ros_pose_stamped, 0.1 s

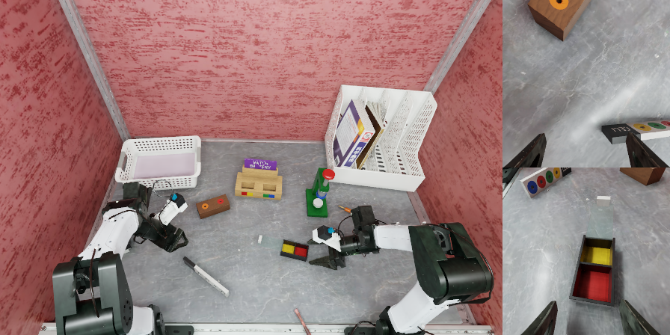R 240 -142 33, 4 84 -54, 100 -7 -3, 64. L 262 283 82, 21 -41 -89, -56 -80 23, 77. Camera -128 71 884, 64 -2 -77, 0 -100 2
right_pose: {position: {x: 0.2403, y: -0.1419, z: 0.0332}, orientation: {x: -0.648, y: -0.592, z: -0.341, w: 0.338}}
right_gripper: {position: 0.0642}
left_pose: {position: {x: 0.2620, y: 0.2830, z: 0.0825}, orientation: {x: 0.934, y: -0.268, z: 0.163, w: 0.170}}
left_gripper: {position: 0.0773}

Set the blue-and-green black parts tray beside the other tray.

right_pose: {position: {x: 0.2548, y: -0.1399, z: 0.0498}, orientation: {x: -0.638, y: -0.589, z: -0.371, w: 0.331}}
right_gripper: {position: 0.0646}
left_pose: {position: {x: 0.2667, y: 0.3168, z: 0.0906}, orientation: {x: 0.970, y: -0.142, z: 0.138, w: 0.144}}
left_gripper: {position: 0.0784}
